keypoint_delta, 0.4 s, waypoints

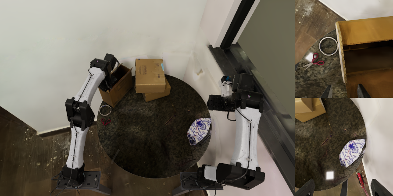R 336 706 405, -6 89 44, 100 8 -3, 79. L -221 865 605, -14 97 19, 65 -6 75, 36. Camera 1114, 2 85 53, 100 -2 0

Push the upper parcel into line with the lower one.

R497540551484475511441505505 L535467470463481526473474569
